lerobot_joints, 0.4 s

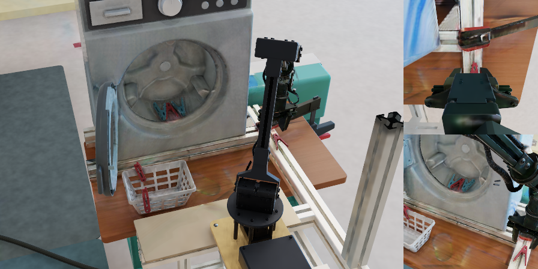R joints -31 28 11 3 49 -33, 310 -176 83, 2 3 -100, 1 -100 -3, 31. Camera -645 296 915, 74 -22 -63, -29 -96 0
{"j1.pos": -30.5, "j2.pos": 28.3, "j3.pos": 11.1, "j4.pos": 3.1, "j5.pos": 49.0, "j6.pos": -32.9, "grip.pos": 63}

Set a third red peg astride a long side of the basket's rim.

{"j1.pos": -30.8, "j2.pos": 29.3, "j3.pos": 9.7, "j4.pos": 0.9, "j5.pos": 50.0, "j6.pos": -30.2, "grip.pos": 65}
